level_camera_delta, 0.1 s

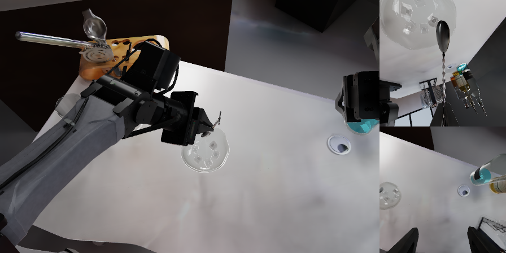R 267 412 262, 0 89 45, 100 0 0, 64. L 17 533 286, 66 74 13, 22 -35 91, 4. Camera 718, -3 88 48, 100 4 0

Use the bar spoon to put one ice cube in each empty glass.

R500500504501500500500 L501496500501500499496
